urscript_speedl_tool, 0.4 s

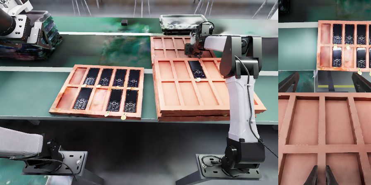R 326 514 752, 1 70 72, 100 0 -2, 15. L -338 239 385, 1 88 47, 100 0 -3, 92. Camera 544, 0 78 62, 100 0 0

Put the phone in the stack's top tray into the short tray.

speedl(in_tool([-0.002, 0.000, -0.002, 0.00, 0.00, 0.00]), a=5) # right
rq_move(70) # right
speedl(in_tool([0.000, 0.000, 0.000, 0.00, 0.00, 0.00]), a=5) # left
rq_move(0) # left
